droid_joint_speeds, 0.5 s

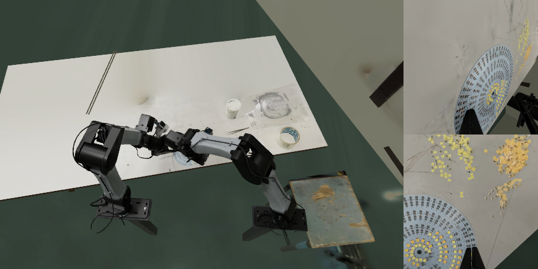R joints 62 126 93 -59 21 91, 243 20 30, 30 -20 -93, -49 -87 3, 3. L joints -12 100 37 -8 43 -25, 269 139 14, 11 -71 -70, 6 -70 72, 0. Camera -182 4 1000, 48 1 -88, 6 -100 2

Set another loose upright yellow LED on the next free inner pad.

[0.00, 0.00, 0.00, 0.00, 0.00, 0.00, 1.00, 0.00, 0.00, 0.00, 0.00, 0.00, 0.00, 1.00]
